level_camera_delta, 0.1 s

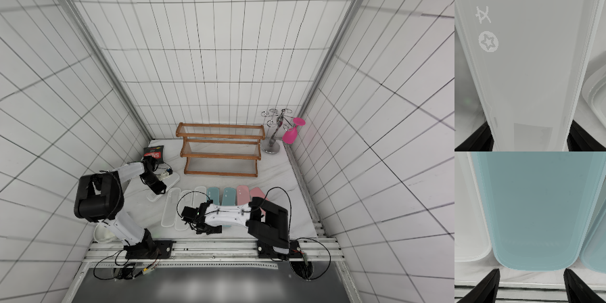R -84 766 140, 0 100 0, 100 0 4, 70. L -415 772 354, 0 100 -1, 78 -1 -62, 72. Camera 791, 0 76 65, 100 0 0

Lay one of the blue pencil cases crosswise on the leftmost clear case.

R501504508501501500499 L498463495500499500460
